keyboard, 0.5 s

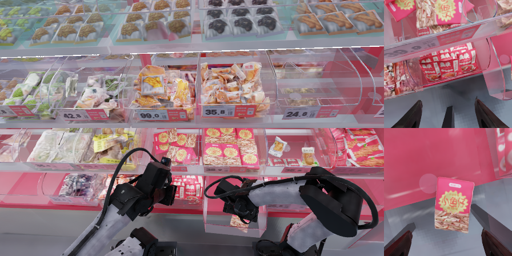R 148 840 410, 10 94 33, 95 1 -32, 83. L -138 676 423, 14 76 64, 95 7 -29, 63. Camera 750, -4 67 74, 100 6 0

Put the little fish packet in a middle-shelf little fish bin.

R> d2 f6 w5 z2 L> d2 f4 s2 k1 q2 l2
